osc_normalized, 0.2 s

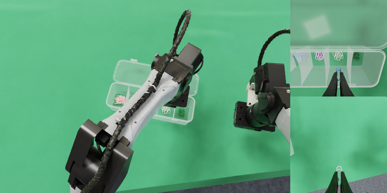R 253 -278 108, 15 -6 -99, -31 -95 0, 7. L 351 -74 90, 15 -5 -99, -32 -95 0, 7. Camera 63 33 797, 40 -5 -91, -12 -99 0

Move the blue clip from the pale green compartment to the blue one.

[0.000, 0.000, 0.000, 0.000, 0.000, 0.000, 1.00, 0.000, 0.003, -0.006, 0.000, 0.000, 0.000, 1.00]
